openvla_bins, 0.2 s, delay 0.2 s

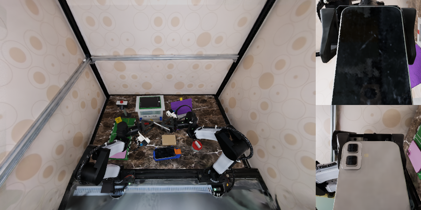R 31 140 758, -99 9 -9, -3 50 86, 90. L -42 131 765, 95 -27 18, -3 51 86, 71. Camera 887, 0 -64 -76

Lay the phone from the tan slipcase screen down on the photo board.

128 128 128 128 128 128 163 128 128 128 128 128 128 162
